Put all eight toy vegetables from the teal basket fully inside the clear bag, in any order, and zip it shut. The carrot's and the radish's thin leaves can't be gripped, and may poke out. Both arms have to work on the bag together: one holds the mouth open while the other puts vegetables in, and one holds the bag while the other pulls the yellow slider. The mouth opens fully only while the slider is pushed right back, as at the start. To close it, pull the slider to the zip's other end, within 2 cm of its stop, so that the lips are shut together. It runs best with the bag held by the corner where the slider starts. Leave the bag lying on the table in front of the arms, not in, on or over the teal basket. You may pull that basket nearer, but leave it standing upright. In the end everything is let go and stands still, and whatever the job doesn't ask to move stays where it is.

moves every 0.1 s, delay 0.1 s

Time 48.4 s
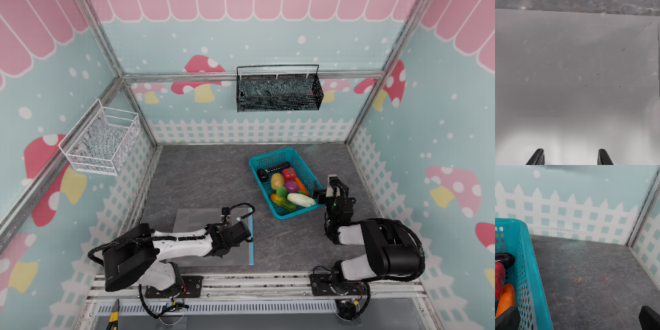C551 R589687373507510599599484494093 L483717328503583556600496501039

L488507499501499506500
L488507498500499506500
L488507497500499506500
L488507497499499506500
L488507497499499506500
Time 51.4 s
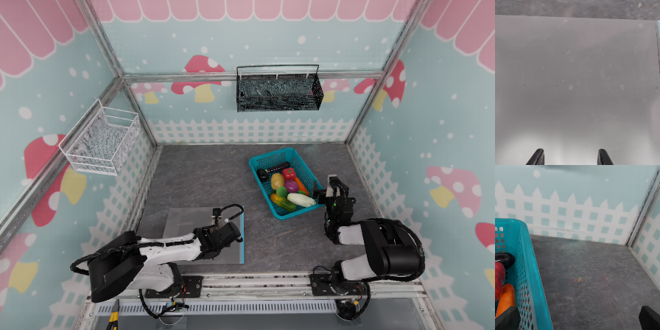C551 R589687373507510599599484494093 L472717329499580560600499502039

L489507494495500501500
L493507494495501501500
L495507494495501501500
L495507494495501501500
L495507494496501501500
L495507494496501501500
L495507494496501501500
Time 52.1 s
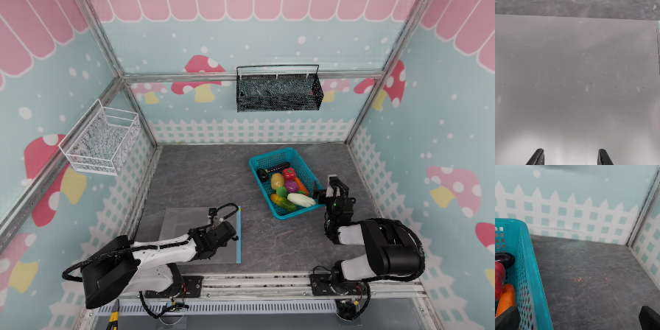C551 R589687373507510599599484494093 L469717329499580560600498503039

L495507494495501502500
L495507494495501502500
L495507494495501502500
L495507494495501501500
L495507494495501502500
L495507494495501502500
L494505495496500502500
L494503496497500502500
L490501493496500505500
L486498491495500507500
L477484487494495509500
L472469486494491510500
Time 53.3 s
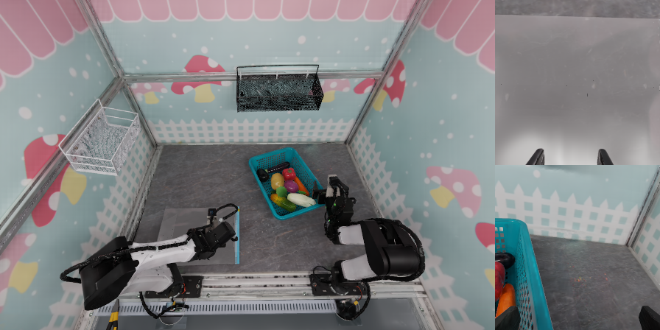C551 R589687373507510599599484494093 L466717327495582558600503504039

L479454476497488512500
L492440471503486512500
L514438461506492514500
L523442454506495518500
L537456459506499518500
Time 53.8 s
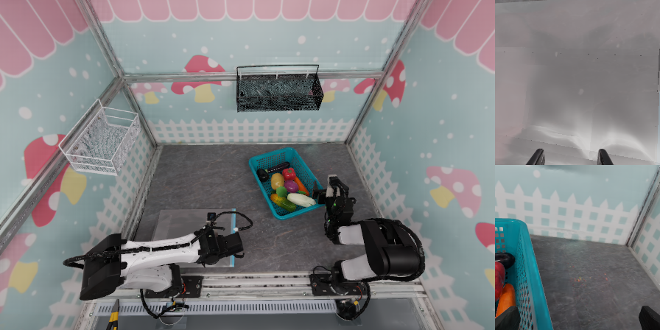C551 R589687373507510599599484494093 L466704313476583550597524507039

L549467467506502515500
L553484491509507516500
L553496510512512520500
L546511532514512523500
L543518546514513525500
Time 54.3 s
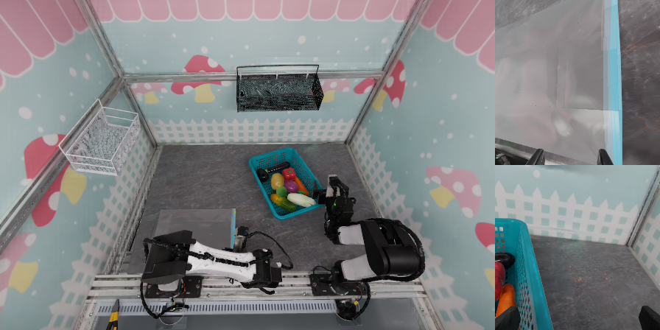C551 R589687373507510599599484494093 L486702305455566560583556500039

L533516543510508518500
L526511535507505511500
L519499521505504503500
L516492512504504500500
L512489509504504498500
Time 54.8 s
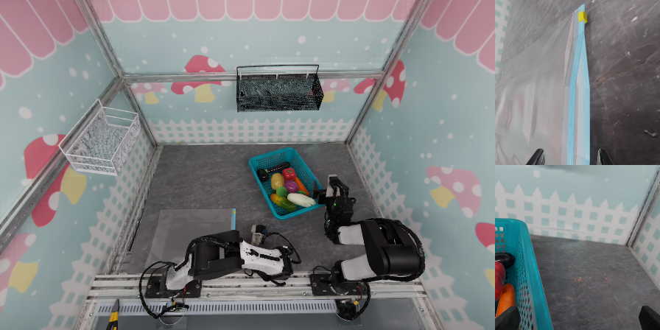C551 R589687373507510599599484494093 L492710314445553565570571501039

L511489508503504498500
L510490508503503498500
L510490507503503498500
L509491506503503498500
L506494505
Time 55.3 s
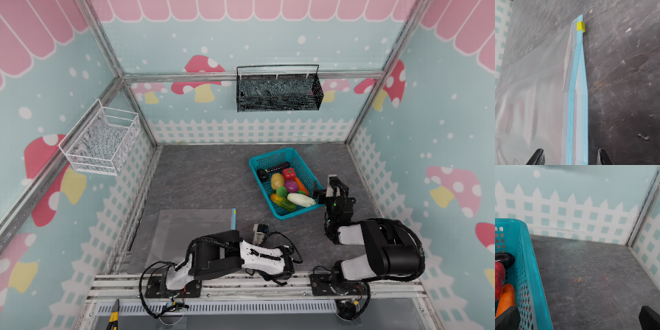C551 R589687373507510599599484494093 L494709315447552567571571501039

L502496503
L501497502
L501498500
hold
hold
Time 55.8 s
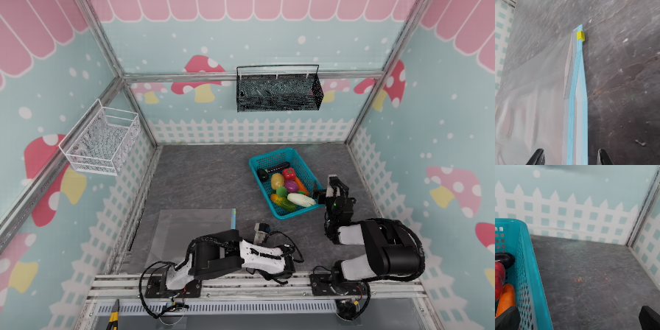C551 R589687373507510599599484494093 L495708317448551568571571501039

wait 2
L496499498499500498500
L492499496499500497500
L487502499499501497500
L485508504499501497500
L487514509499501497500
L490517514
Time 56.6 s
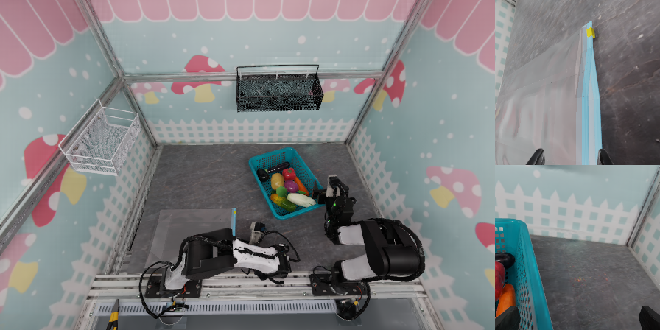C551 R589687373507510599599484494093 L489707317448552568571570500039

L492516514500501498500
L492515513
L493511509501500498500
L494508507
L498506504501500498461
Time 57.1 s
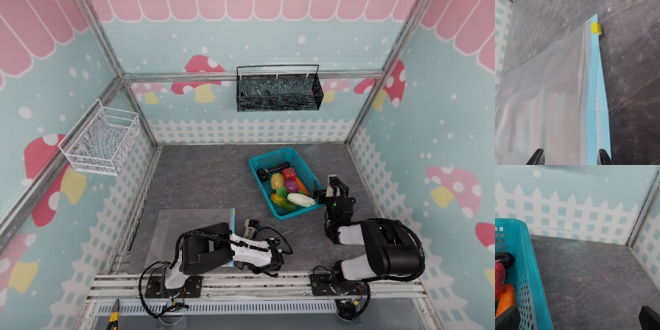C551 R589687373507510599599484494093 L485711321447552567570571500039

L500505502501500498461
L501505502501500498484
L501505501
L501505501
L501505501
